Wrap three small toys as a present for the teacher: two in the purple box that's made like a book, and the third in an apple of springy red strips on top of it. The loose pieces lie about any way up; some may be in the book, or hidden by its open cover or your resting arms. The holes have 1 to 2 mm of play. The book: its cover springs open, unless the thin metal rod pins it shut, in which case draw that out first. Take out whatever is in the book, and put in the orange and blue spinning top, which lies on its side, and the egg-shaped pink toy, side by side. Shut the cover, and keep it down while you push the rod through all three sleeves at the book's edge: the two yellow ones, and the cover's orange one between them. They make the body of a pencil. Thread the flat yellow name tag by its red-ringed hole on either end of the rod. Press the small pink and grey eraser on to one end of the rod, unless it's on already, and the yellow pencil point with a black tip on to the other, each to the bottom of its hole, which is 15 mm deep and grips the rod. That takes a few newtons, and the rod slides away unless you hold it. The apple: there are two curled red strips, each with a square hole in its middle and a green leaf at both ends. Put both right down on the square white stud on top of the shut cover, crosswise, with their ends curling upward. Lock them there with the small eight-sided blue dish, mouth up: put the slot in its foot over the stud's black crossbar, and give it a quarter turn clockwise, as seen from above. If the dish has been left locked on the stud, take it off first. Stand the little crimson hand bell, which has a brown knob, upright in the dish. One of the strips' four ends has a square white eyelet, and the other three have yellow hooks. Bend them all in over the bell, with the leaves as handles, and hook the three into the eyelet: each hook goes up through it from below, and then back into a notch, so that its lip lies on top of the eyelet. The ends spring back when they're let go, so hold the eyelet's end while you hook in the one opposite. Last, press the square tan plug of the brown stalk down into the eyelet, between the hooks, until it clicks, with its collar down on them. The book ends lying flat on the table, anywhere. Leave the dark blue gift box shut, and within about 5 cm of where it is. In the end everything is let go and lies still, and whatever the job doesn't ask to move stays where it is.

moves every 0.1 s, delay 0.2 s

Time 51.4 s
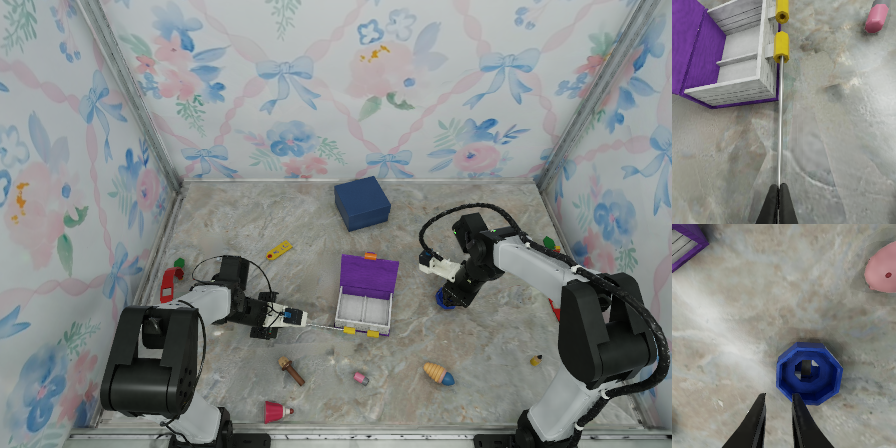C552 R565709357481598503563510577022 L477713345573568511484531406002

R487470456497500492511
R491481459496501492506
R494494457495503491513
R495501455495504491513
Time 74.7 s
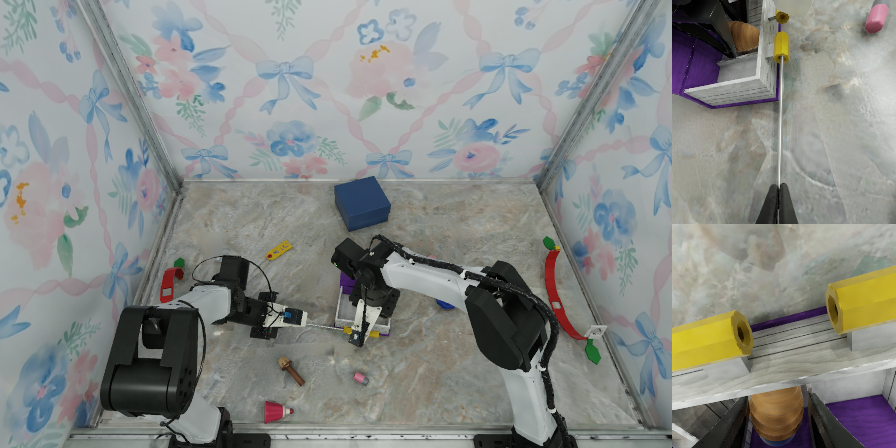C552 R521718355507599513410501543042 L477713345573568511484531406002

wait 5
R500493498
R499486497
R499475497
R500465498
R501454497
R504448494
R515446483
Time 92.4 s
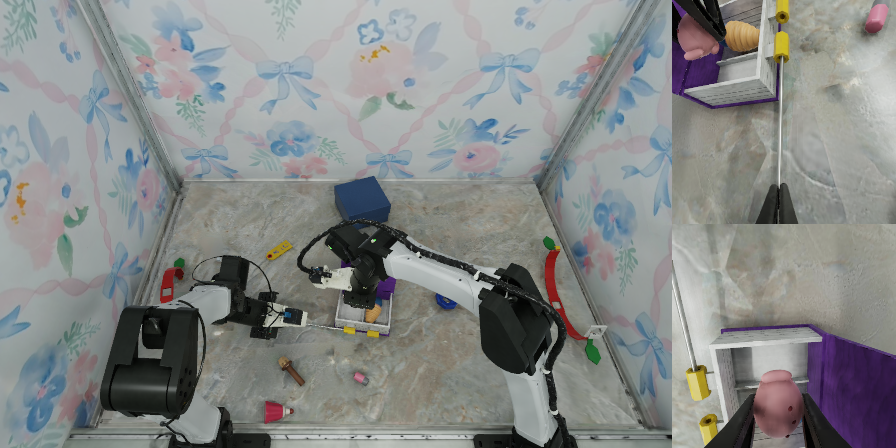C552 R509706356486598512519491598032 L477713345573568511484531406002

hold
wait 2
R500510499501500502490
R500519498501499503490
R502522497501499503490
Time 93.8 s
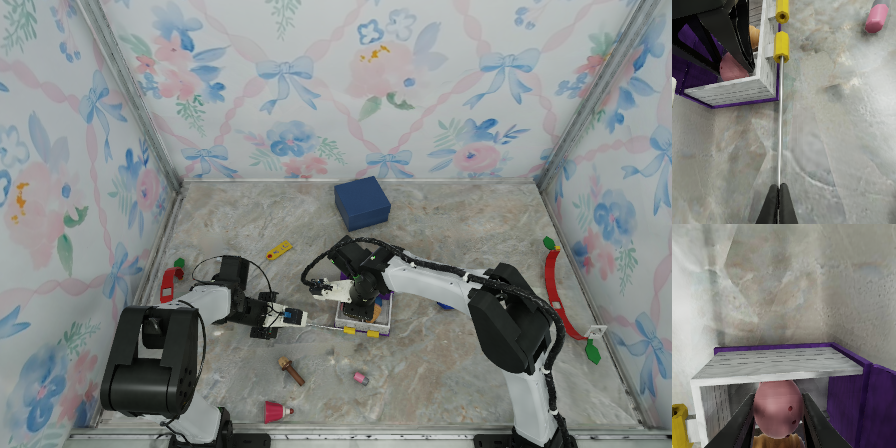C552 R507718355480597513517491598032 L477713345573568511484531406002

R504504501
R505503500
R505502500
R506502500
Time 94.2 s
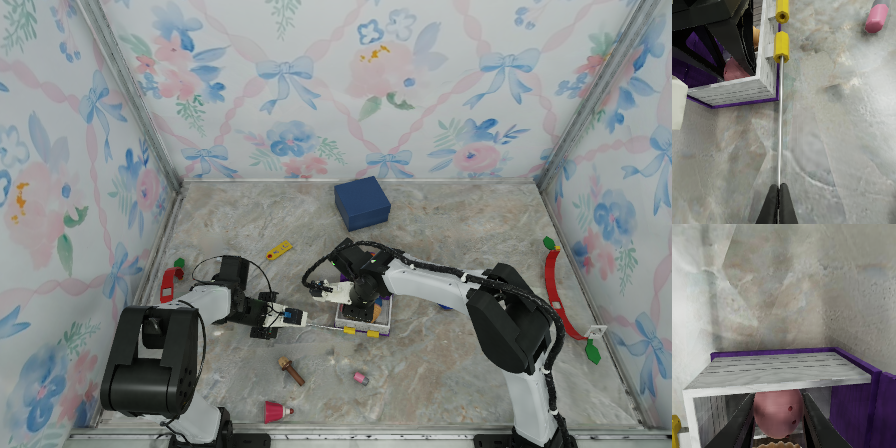C552 R507719355479597513516490598032 L477713345573568511484531406002

R505502500
R505502500
R506502500
R505502499
R504502498
R503502498
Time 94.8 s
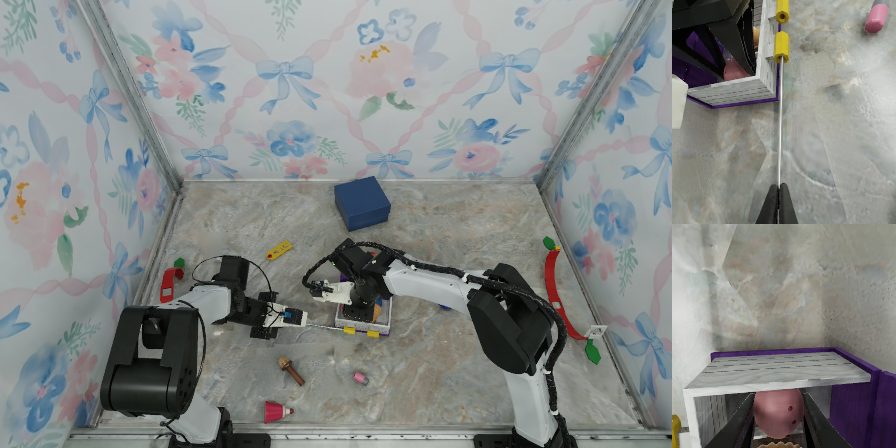C552 R507719355478597514516489598032 L477713345573568511484531406002

R503502498
R503502498
R503502498499500499514
R503502498499500499508
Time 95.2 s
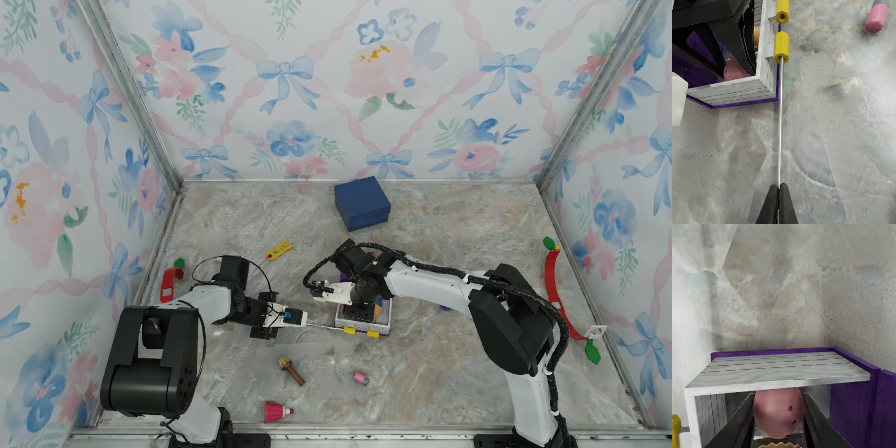C552 R507719355478596515517489598032 L477713345573568511484531406002

R503502498499500498505
R501499498
hold
hold
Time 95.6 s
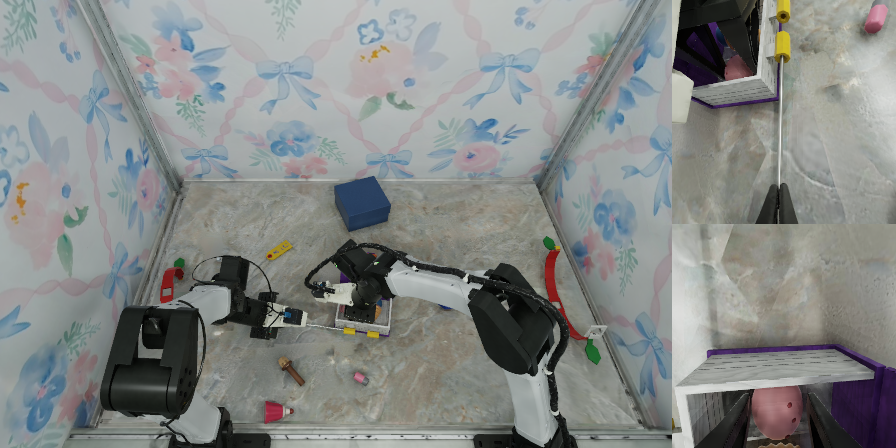C552 R508719355478597514517490598040 L477713345573568510484531406002

hold
hold
hold
hold
R499499502
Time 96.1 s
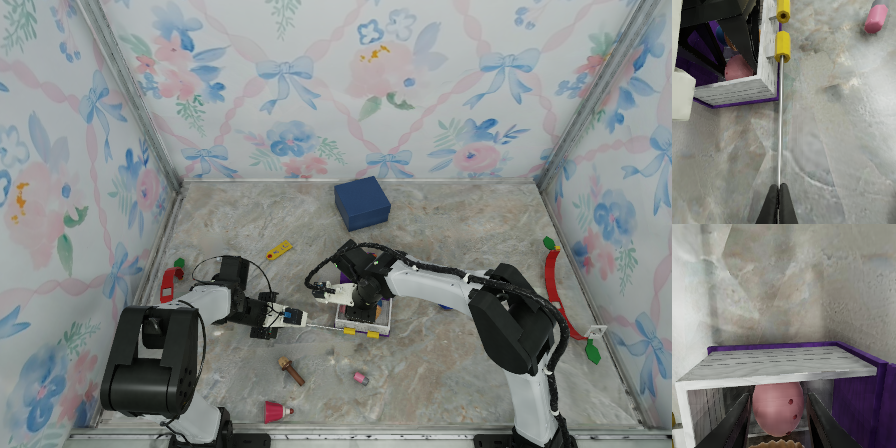C552 R509719355480597513517490598040 L477713345573568510484531406002

R498499502
R497499503
R497500503
R497500503
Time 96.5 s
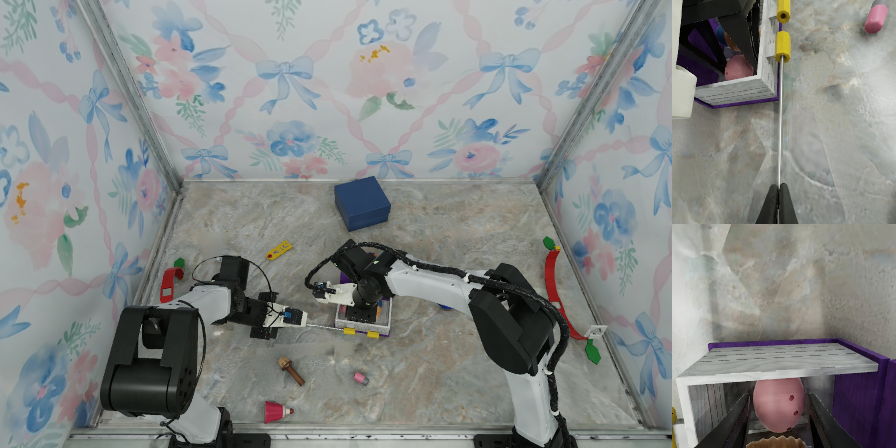C552 R509719355480597513517491598040 L477713345573568510484531406002

R497500503
R498500503
R498500503
R498499503
R497499502
R498499501
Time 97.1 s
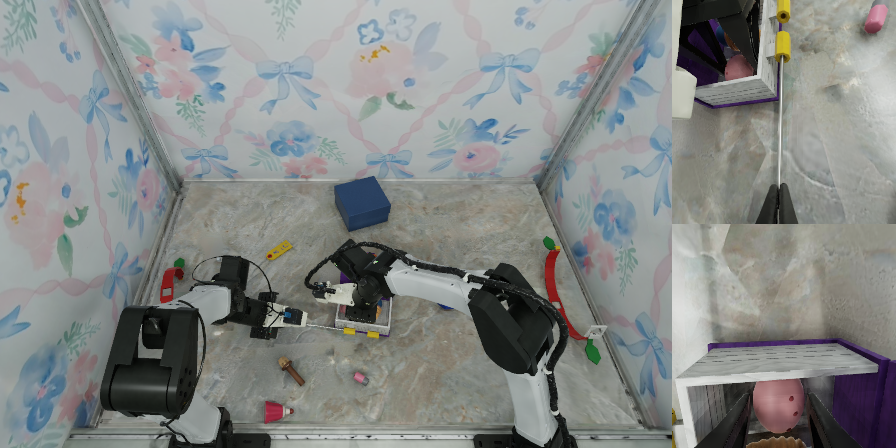C552 R509719355480597513517490598040 L477713345573568510484531406003

hold
hold
hold
hold
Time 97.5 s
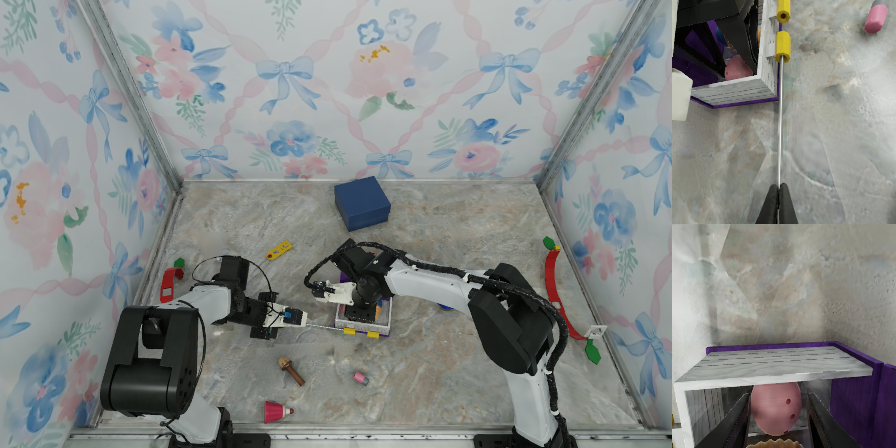C552 R508719355479597514517490598040 L477713345573568510484531406003

R503493499
R505486499
R506476498
R506466497
R505454496
R506445495
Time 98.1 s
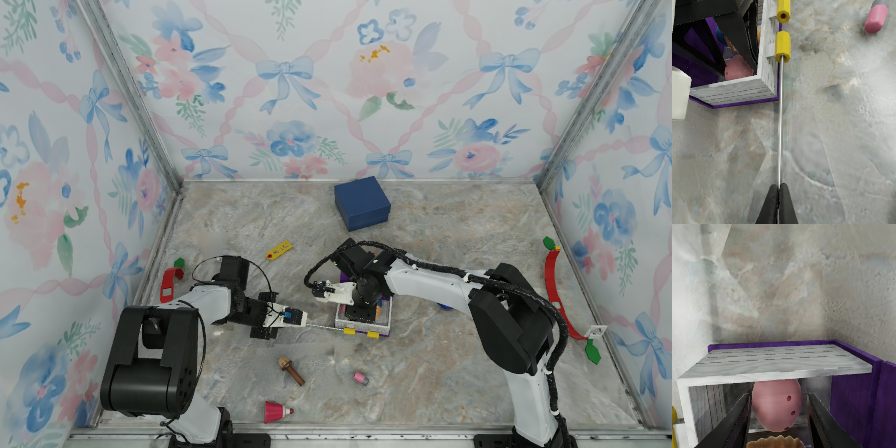C552 R509717355481597513517491598040 L477713345573568510484531406003

R512440488
R518439480
R526442480499505500492
R530445485499510500492
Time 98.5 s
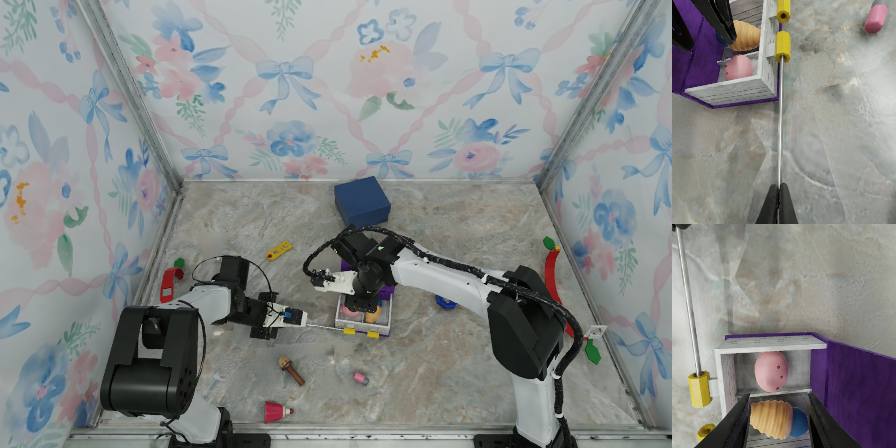C552 R509703354479597514517489598040 L477713345573568510484531406003

R527454497499517501492
R524462506498523502500
R520467512498525503495
R518469513498526503500
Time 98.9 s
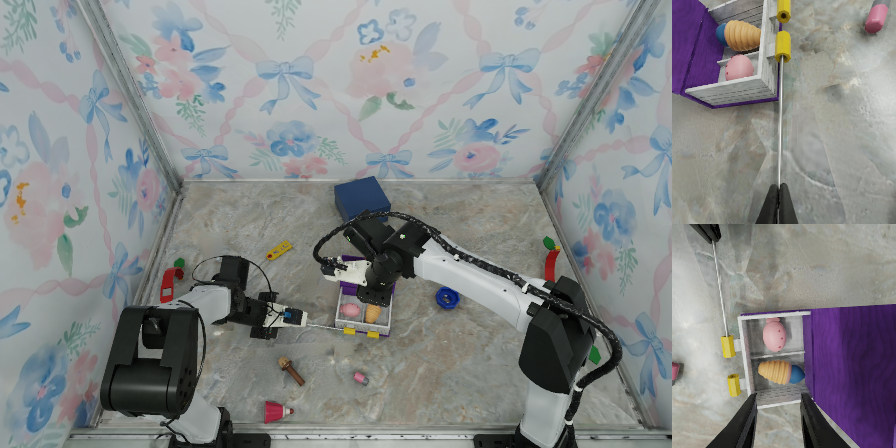C552 R515689353479596517528489595029 L477713345573568511484531406003

R517470513498526503495
R516472513498526503500
R517477514497527502494
R517482515496528502500
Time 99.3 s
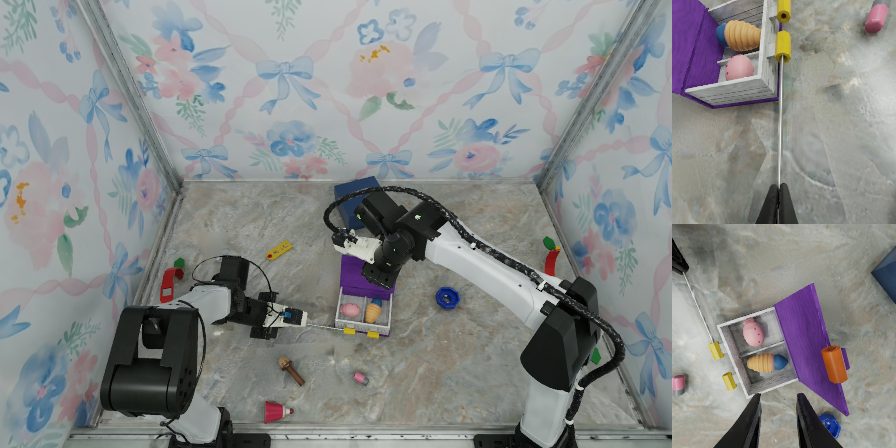C552 R518679359478595523551491586023 L477713345573568511484531406003

R517487516496528502494
R518489516496529502500
R517490516496529502494
R517491517497530502500
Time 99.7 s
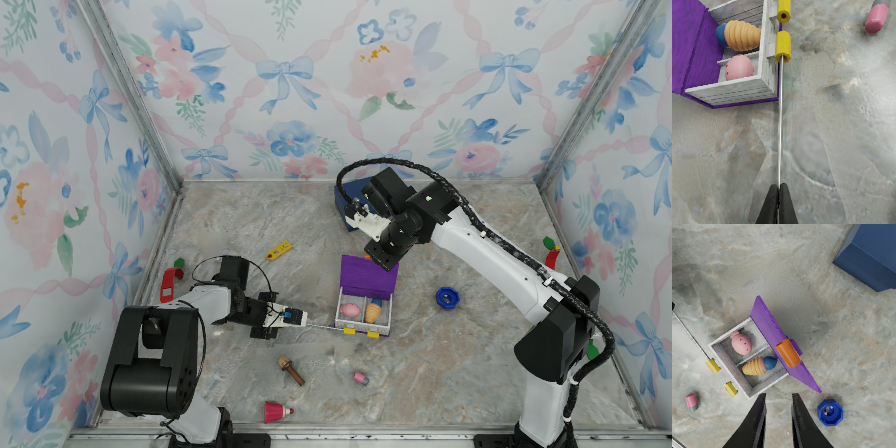C552 R522673366480594527572495570016 L477713345573568511484531406003

R517493517497530503495
R517496517497530503500
R517499517497530503500
R517501518497530503500
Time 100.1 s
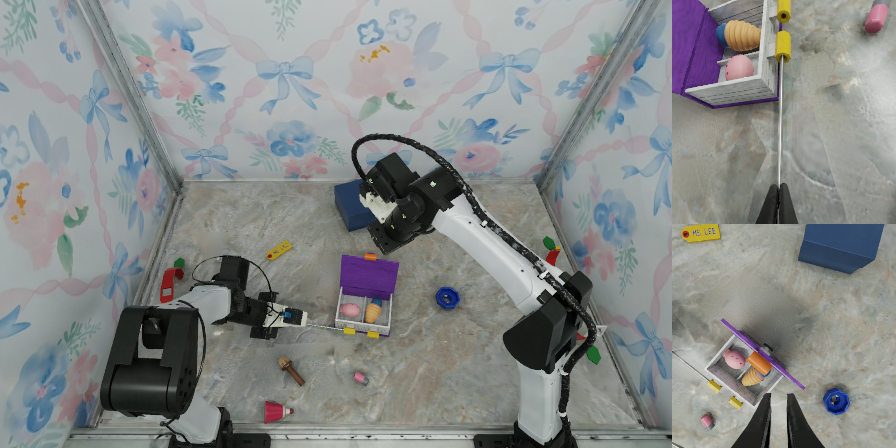C552 R525670373484594531590500544009 L477713345573568511484531406003

R517505518497530503500
R516506519498530503500
R515518517497528502490
R514528515497526501490
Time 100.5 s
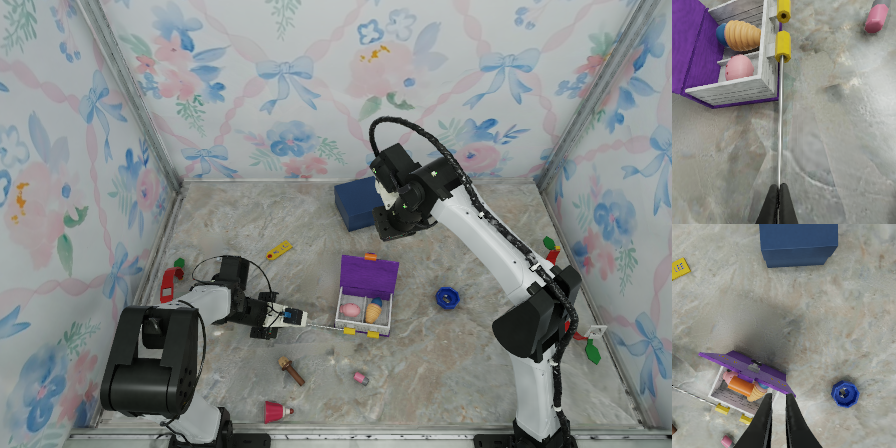C552 R529671379489594533598504521009 L477713345573568511484531406003

R511538510496518499500
R507545506495511497500
R502548503495506496500
R499548502496503496500
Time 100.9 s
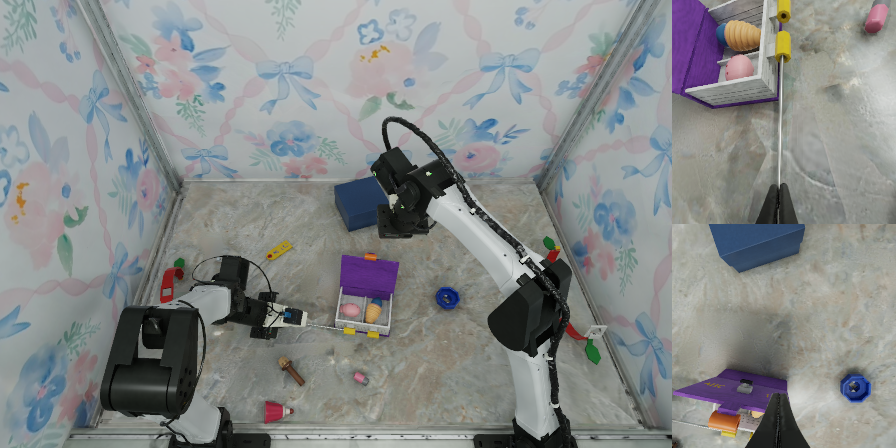C552 R532682381496596528600504502000 L477713345573568511484531406003

R499536502498502497500
R498524490
R497514479
R497501467
